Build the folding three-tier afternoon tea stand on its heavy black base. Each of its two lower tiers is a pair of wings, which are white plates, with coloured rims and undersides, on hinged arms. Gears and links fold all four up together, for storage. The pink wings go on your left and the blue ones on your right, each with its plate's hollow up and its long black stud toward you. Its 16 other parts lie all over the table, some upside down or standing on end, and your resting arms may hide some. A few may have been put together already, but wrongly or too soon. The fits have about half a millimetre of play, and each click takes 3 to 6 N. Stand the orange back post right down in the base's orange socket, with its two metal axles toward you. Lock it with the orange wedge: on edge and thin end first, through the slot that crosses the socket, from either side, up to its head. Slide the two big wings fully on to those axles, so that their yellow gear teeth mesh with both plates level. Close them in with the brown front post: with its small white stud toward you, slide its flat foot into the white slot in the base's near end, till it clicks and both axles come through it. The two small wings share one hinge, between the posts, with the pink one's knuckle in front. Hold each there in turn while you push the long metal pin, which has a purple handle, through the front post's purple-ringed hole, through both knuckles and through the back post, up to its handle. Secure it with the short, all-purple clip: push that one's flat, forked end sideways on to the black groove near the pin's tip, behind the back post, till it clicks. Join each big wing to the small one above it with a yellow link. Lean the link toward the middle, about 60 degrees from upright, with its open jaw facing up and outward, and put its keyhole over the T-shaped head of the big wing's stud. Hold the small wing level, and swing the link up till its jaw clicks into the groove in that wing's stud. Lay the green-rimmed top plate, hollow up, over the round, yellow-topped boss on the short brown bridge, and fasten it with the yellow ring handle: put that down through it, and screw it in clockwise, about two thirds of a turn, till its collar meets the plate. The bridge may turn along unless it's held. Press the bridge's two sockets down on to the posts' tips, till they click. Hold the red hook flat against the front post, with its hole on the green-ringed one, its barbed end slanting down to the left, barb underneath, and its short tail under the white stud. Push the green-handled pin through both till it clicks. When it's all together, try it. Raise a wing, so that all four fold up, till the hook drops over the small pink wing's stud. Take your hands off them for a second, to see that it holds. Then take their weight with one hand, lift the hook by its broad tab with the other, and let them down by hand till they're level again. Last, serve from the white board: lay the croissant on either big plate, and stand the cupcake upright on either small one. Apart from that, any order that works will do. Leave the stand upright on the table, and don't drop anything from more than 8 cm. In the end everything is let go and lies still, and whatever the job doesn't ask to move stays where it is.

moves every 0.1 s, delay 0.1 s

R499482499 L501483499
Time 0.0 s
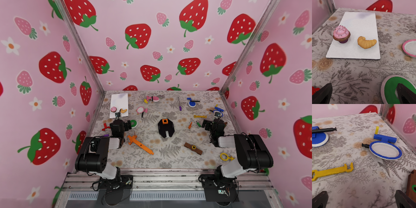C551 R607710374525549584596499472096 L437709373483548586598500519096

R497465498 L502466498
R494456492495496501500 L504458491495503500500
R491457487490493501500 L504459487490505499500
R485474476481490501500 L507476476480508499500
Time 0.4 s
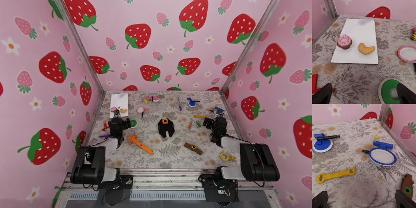C551 R606699373524548584596500473096 L437698372484547587598499518096

R480491466473487501500 L511493466473510500500
R478498461470486501500 L512500460469511500500
R478497459470485502500 L513499457469512500500
R477493458471485502500 L514495456470512500500
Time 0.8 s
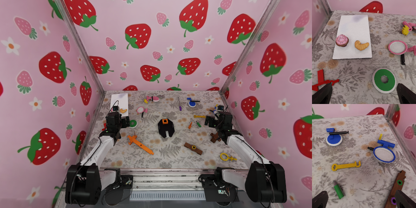C551 R602690367515562577599498483096 L440689366492561579600501510096

R477491457471484502500 L515492455471513500500
R477489456472484502500 L515491454471513500500
R477487454473484502500 L515489453471513500500
R477487454473484502500 L515488453472513500500
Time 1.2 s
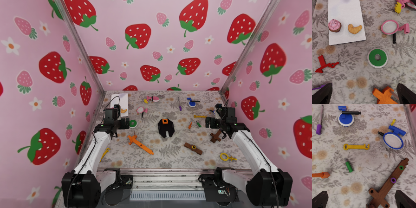C551 R596684358504579561600497497096 L443683357500578563600501499096

R478488453472484502500 L515490452471513500500
R478488454471485502500 L515491451471513499500
R479487452471485502500 L514489450471513499500
R485493462478489501500 L511493460478510499500
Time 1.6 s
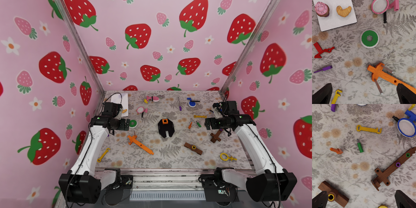C551 R590677349495590542599500511096 L447677347506590543599499488096

R492499471485493501500 L507498471484507500500
R496504479490496501500 L504503479490504500500
R497502487494497501500 L503501487493503500500
R497500492497497500500 L503499492496502500500
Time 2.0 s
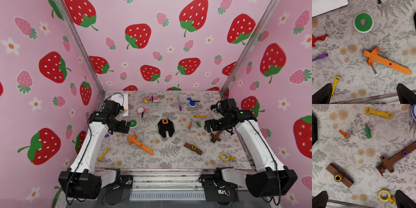C551 R588676342492595530598503517096 L449676340508595530599497483096

R498499495498498500500 L503498494497502500500
R498499497 L502498496
R499498499 L501498498
R499498500
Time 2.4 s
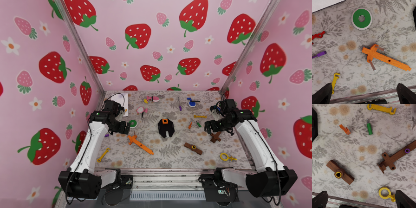C551 R587676340491596527598504519096 L449676338509596527598496482096

R499498501
hold
hold
hold
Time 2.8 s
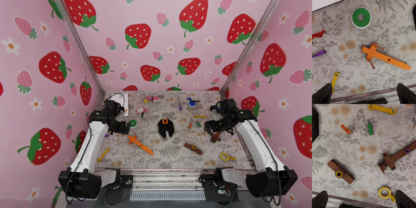C551 R587676340491596527598504519096 L449676338509596527598496481096

hold
L503494489500507502460
L505489478499514505460
L507488472498520508469
L505489469498522509490
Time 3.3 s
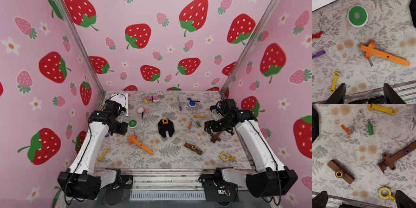C551 R587676340491596527598504519096 L451674335510596525596498473054

L503496473497523510495
L501502477496523512500
L501506482496524512500
L501509486497524512500
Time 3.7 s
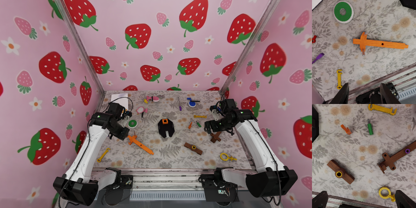C551 R587676340491596527598504519096 L455672328509597521587503450047

L501512489497523512500
L501516490497523513500
L500520491496523513500
L500522493496524513500
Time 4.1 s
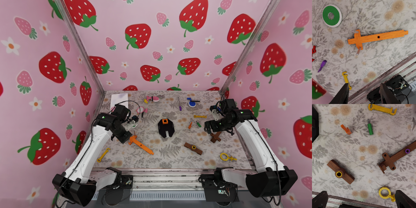C551 R587676340491596527598504519096 L458674325505598518571509430047

L500522496496524513500
L501522498497524512500
L502521499498524512500
L502521499498524512500
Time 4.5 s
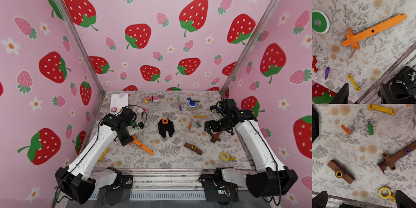C551 R587676340491596527598504519096 L460680324500599513550512414047

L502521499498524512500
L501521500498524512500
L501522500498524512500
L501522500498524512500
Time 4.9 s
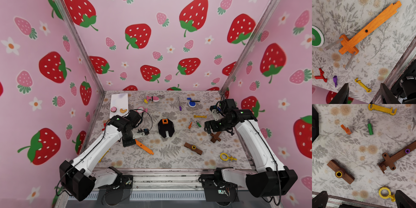C551 R587676340491596527598504519096 L463685324494599512525513404047

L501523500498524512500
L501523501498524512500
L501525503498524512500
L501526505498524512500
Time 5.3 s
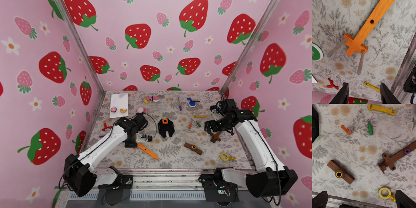C551 R587676340491596527598504519096 L466691324488599512499512401047

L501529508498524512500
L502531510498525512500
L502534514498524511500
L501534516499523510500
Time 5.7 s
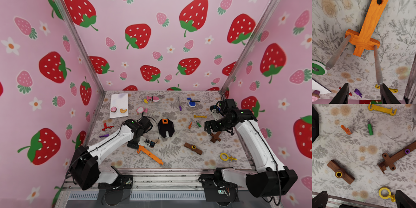C551 R587676340491596527598504519096 L468699326482598512474507404047

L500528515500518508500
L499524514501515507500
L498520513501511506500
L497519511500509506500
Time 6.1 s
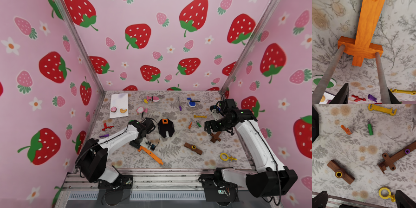C551 R587676340491596527598504519096 L470707330479597514457504410047

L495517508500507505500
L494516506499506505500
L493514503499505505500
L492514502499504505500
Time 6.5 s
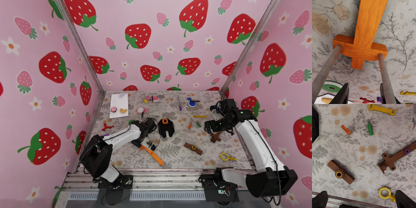C551 R587676340491596527598504519096 L472710334478596517449504414047

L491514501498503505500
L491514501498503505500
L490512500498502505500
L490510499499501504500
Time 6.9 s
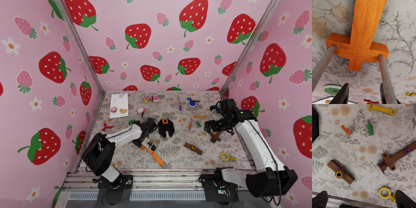C551 R587676340491596527598504519096 L472712335478596518445503416047

L490510499499500504500
L490510498499499504500
L490510498499499504500
L490511498499498504500
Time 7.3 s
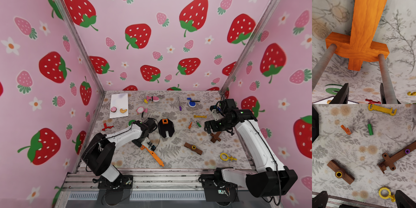C551 R587676340491596527598504519096 L472712336478596518444503417047

L490511496498498504500
L491511495498499503500
L492511495497499503500
L492511494497499503500
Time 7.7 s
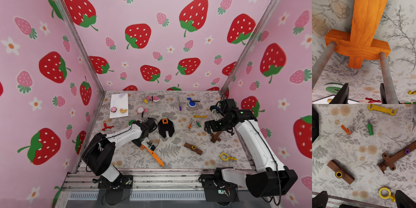C551 R587676340491596527598504519096 L471712336477595519444503417047

L492511494497499503500
L492511494497499503500
L492511494497499503500
L492511494497499503500
L492509493497499503500
L492507492497500503500
L493506491497501503500
L494504490497502502500
L494503489497502502500
L494501488497502502500
L495501486497502502500
L497500485497503502500
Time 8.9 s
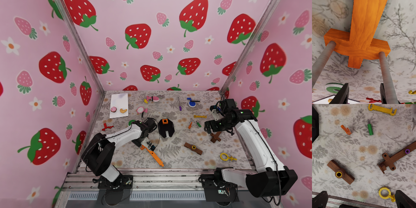C551 R587676340491596527598504519096 L471712336477595520443503418047

L498499484497503502500
L499499484497503502500
L501499484497503502500
L502498483497504502500
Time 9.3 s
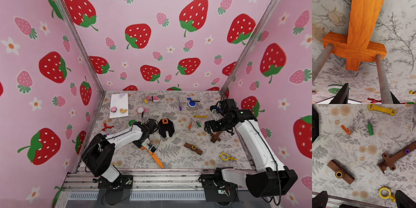C551 R587676340491596527598504519096 L473712334478595520440503420047

L504499483497504502500
L504499483497503502500
L507499482497504501500
L509499481497504501500
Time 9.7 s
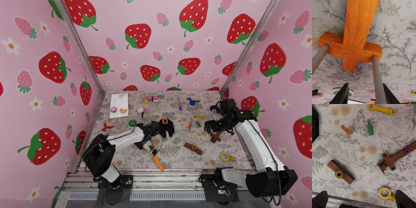C551 R587676340491596527598504519096 L476712332478595521435502424047

L511500481497504501500
L512500481497503501500
L513502483497503501500
L513503484497502501500
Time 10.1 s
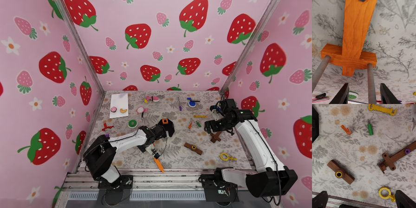C551 R587676340491596527598504519096 L481712328480595522430501429047

L509502489
L508501491498499500500
L508502493498499500500
L509502493
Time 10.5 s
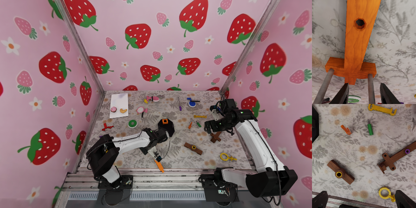C551 R587676340491596527598504519096 L485714325480596521427500431047

L509503493498500499500
L509502494
L509502495
L510502495499499499500
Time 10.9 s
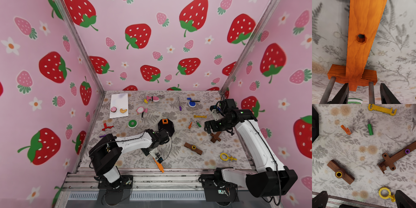C551 R587676340491596527598504519096 L487715323480596520426499433047

L509502496
L506500497
L504499498
L502498498
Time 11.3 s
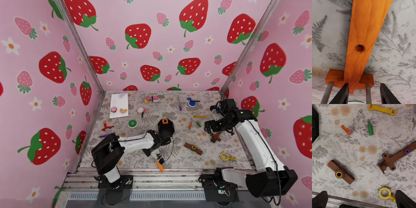C551 R587676340491596527598504519096 L489716323480596520426499433047

L502498498
L502498498
L502498498
L501498498
L500499498
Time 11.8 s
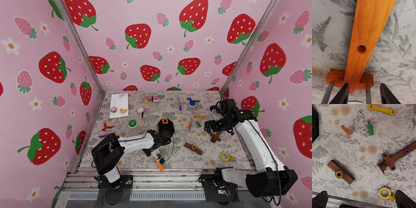C551 R587676340491596527598504519096 L490716323481596520426499432047

L499499498
L498499498
L498499499
L498500499
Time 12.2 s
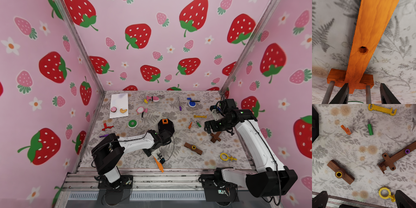C551 R587676340491596527598504519096 L490716323481596520427500432047

hold
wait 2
L502500499500503500500
L504500498501506501500
L506500497501508501500
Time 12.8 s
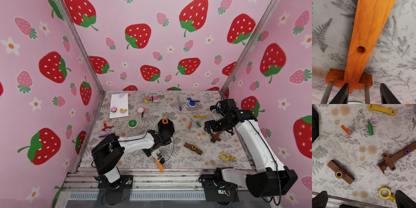C551 R587676340491596527598504519096 L490716322481596520427499432047

L506500497501509501500
L506500498502509501500
L507500498502510501500
L508500498502511501500
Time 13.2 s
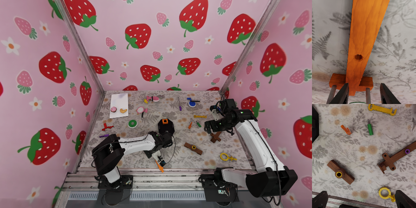C551 R587676340491596527598504519096 L492716320481596520422498438047

L508501499503511501500
L507501501503509500500
L507501502503509500500
L507501502503510501500
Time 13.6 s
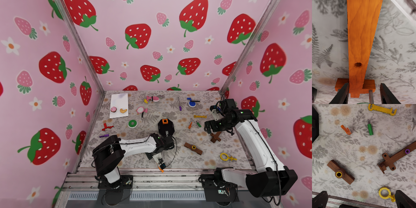C551 R587676340491596527598504519096 L494716318483596522417498445047

L507501501504511501500
L506501502504509501500
L503501503503506501500
L501501505503504501500
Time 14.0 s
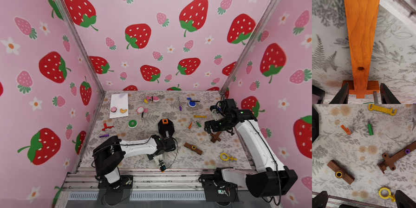C551 R587676340491596527598504519096 L496716317485596524413498451047

L500501505503503501500
L500501505503502501500
L500501504503502500500
L500501504
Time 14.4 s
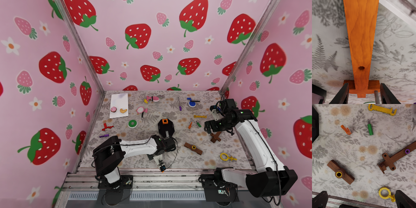C551 R587676340491596527598504519096 L497715318485596525412499453047

L499502502
L498502500
L497502499
L498501499
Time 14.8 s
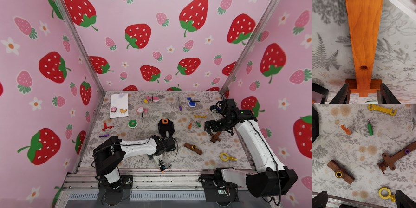C551 R587676340491596527598504519096 L497716318485595527411500454047

hold
hold
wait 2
L499504503
L499508505
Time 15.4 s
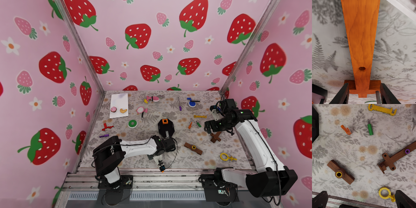C551 R587676340491596527598504519096 L496716318485595527411499454047

L498509506
L499510506
L498511506
L499511505
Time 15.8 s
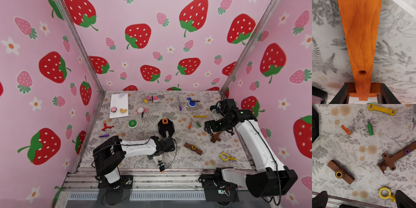C551 R587676340491596527598504519096 L496718319486595528411500455047

L498512505
L498512505
L497511505
L498508504
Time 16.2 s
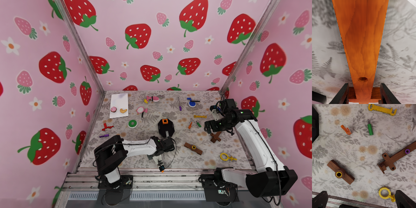C551 R587676340491596527598504519096 L496720320487595528411500455047

L499506503
L499505503
L498505502
L497504502
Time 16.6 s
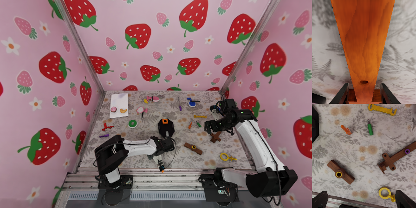C551 R587676340491596527598504519096 L496721320487595528411501455047

L498503501
L499502501
hold
hold
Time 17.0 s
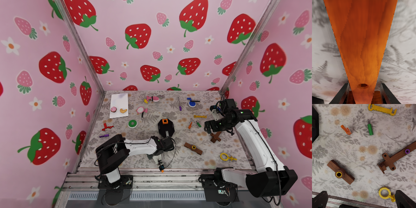C551 R587676340491596527598504519096 L496722320486595527411499455047

hold
hold
L500499500500499500460
L500499500500499500460
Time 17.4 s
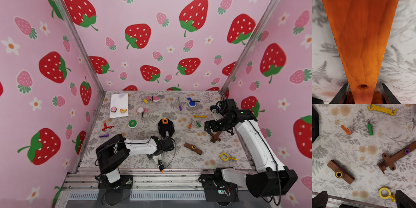C551 R587676340491596527598504519096 L496722321485595527411499455037

L500499500500499500474
L500499500500499500477
L500499500500499500477
L500499500500499500477
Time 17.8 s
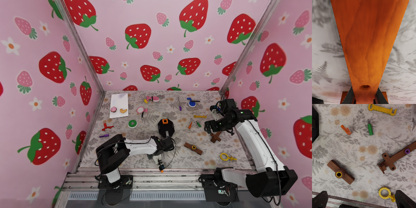C551 R587676340491596527598504519096 L496722321486595527411499454024

hold
hold
hold
hold
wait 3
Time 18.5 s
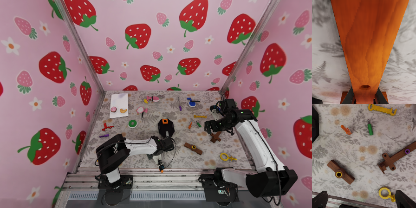C551 R587676340491596527598504519096 L495722320485595527411499454024

L502488501
L502477502
L504472506502495494490
L504471510504490488490
